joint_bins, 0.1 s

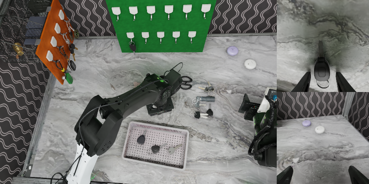R joints -2 90 14 57 6 5, 364 -343 88, 93 -16 -33, -18 -98 -4, 90. L joints -42 128 97 -56 -3 -56, 338 31 15, 8 3 -100, 29 -96 0, 42. Camera -3 -1 868, 44 13 -89, 7 -99 -11

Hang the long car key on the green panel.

128 128 128 128 128 128 255 128 128 129 128 128 128 118
